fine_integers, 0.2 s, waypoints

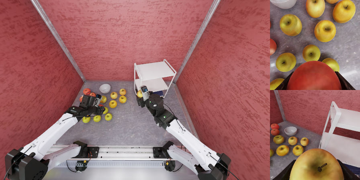R 323 -113 303, 88 39 -27, 44 -89 15, 73. L 288 223 145, 53 -14 -83, -26 -97 0, 67. Camera -52 -62 799, 64 -1 -77, 0 -100 1
32297,-11313,30346,-22862,-6706,-17971,7271,28815,22327,14524,29145,-3902,8798,6673

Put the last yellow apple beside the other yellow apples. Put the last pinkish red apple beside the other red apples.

32272,-8337,27842,-22550,-6597,-17879,3188,28798,26011,13599,29436,-3008,8741,2640
